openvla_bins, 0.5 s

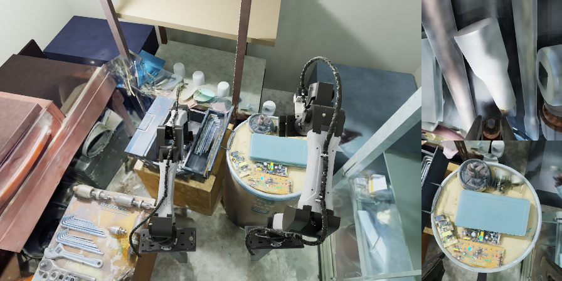R 279 -41 823, 2 4 100, 100 -1 -2, 93. L -140 39 1282, -3 67 74, 99 -7 11, 19. Camera 1135, -1 -53 -85

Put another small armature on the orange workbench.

128 128 128 128 128 128 255 126 116 118 127 128 128 28
